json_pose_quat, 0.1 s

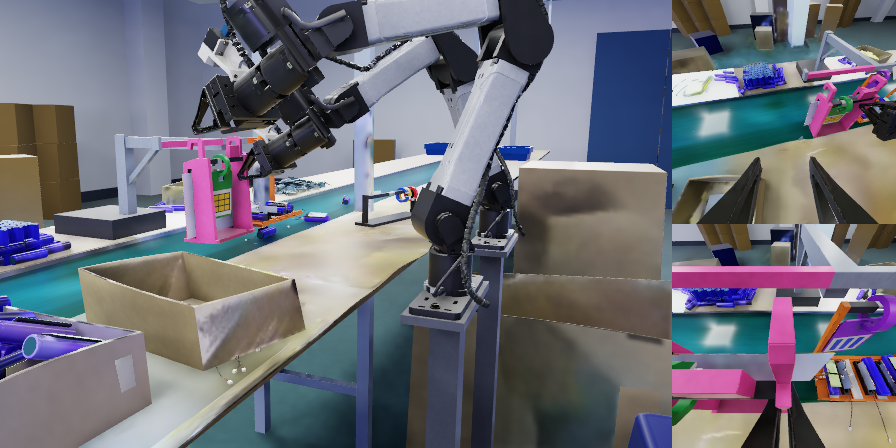R 443 66 155, 87 -1 -49, -1 -100 0, 8. L 340 312 249, 86 -19 -47, -21 -98 0, 51. Camera -165 1025 258, 39 -90 -18, -92 -39 0
{"right": {"position": [0.443, 0.066, 0.155], "rotation": [0.002, 0.863, -0.003, 0.505], "gripper": 0.008}, "left": {"position": [0.340, 0.312, 0.249], "rotation": [0.055, 0.853, -0.091, 0.511], "gripper": 0.051}}

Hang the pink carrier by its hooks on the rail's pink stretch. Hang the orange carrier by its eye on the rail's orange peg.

{"right": {"position": [0.464, 0.067, 0.164], "rotation": [0.002, 0.854, -0.013, 0.520], "gripper": 0.000}, "left": {"position": [0.340, 0.312, 0.250], "rotation": [0.055, 0.853, -0.092, 0.512], "gripper": 0.052}}
